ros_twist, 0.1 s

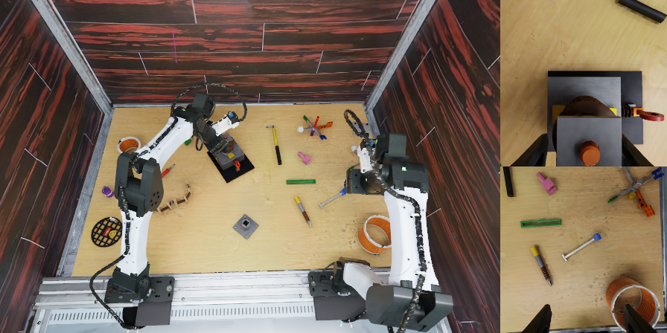R 237 -339 226, 38 -2 -93, -6 -100 0, 62. L 473 63 103, 22 -42 -88, -86 -50 2, 64. Camera -108 -8 936, 50 -3 -86, -3 -100 1

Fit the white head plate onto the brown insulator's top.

right_twist: {linear: {x: 0.000, y: 0.000, z: 0.000}, angular: {x: 0.00, y: 0.00, z: 0.00}}
right_gripper: {position: 0.062}
left_twist: {linear: {x: 0.001, y: -0.006, z: -0.002}, angular: {x: 0.00, y: 0.00, z: 0.00}}
left_gripper: {position: 0.065}
